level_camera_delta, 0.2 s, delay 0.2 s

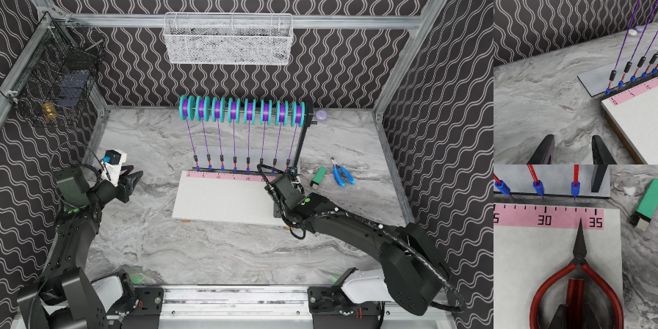R 139 836 411, 4 82 57, 100 -2 -4, 14. L -320 739 460, 45 37 81, 87 0 -49, 32. Camera 921, 1 83 55, 100 -1 0

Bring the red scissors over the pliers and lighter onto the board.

R496495512505502503493 L500500500500500500499
